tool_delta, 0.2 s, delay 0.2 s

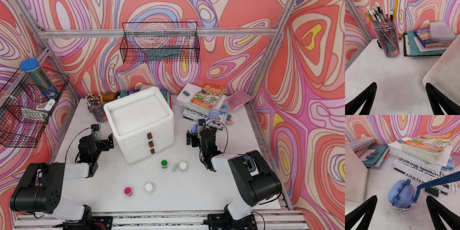R 126 795 521, -14 41 90, 99 0 15, 97. L -380 800 501, -6 39 92, 100 5 5, 98. Camera 884, -1 78 62, 100 1 0

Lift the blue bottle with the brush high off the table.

R497499523502500499500
